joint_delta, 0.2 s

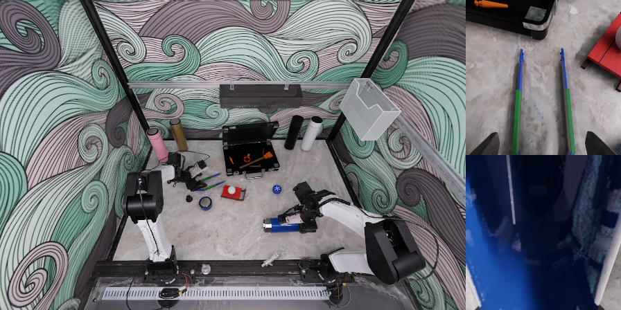R joints 20 78 37 -50 1 -74, 180 -245 33, 1 -1 -100, 100 3 1, 65. L joints 3 111 65 -24 41 61, 403 216 55, 30 -65 -70, -91 -42 0, 72. Camera -131 56 876, 65 0 -76, 0 -100 -1

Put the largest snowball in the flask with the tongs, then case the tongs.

R504500500500484504485 L498506503499499497509
